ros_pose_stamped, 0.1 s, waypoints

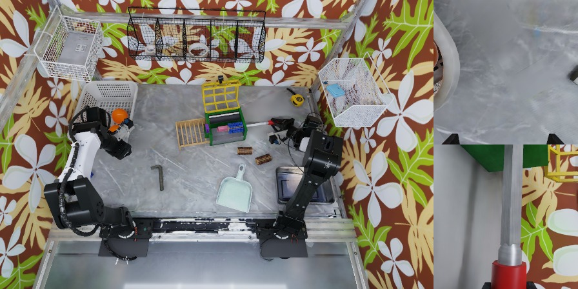R 476 -316 70, 70 66 -28, 30 9 95, 24. L 294 340 135, 29 -9 -95, -56 -83 -9, 64. Camera -161 -26 981, 49 -2 -87, 0 -100 2
right_pose: {position: {x: 0.4757, y: -0.3157, z: 0.0698}, orientation: {x: 0.369, y: 0.710, z: 0.566, w: 0.198}}
right_gripper: {position: 0.0240}
left_pose: {position: {x: 0.2936, y: 0.3403, z: 0.1348}, orientation: {x: -0.943, y: 0.295, z: -0.155, w: 0.001}}
left_gripper: {position: 0.0638}

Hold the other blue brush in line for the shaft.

right_pose: {position: {x: 0.4754, y: -0.3155, z: 0.0695}, orientation: {x: 0.370, y: 0.709, z: 0.567, w: 0.198}}
right_gripper: {position: 0.0179}
left_pose: {position: {x: 0.2621, y: 0.3666, z: 0.1243}, orientation: {x: -0.947, y: 0.297, z: -0.121, w: -0.004}}
left_gripper: {position: 0.0651}
